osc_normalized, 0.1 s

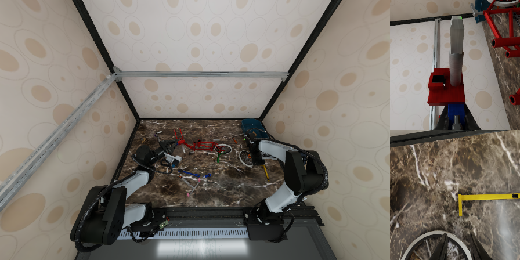R 292 -375 56, 2 -51 -86, -100 7 -6, 28. L 330 158 236, 65 -76 3, 10 5 -99, 13. Camera -55 63 793, 65 -1 -76, -1 -100 1

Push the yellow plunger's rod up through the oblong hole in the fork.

[-0.001, 0.000, -0.003, 0.000, 0.000, 0.000, 0.37, 0.000, 0.000, 0.000, 0.000, 0.000, 0.000, 1.00]
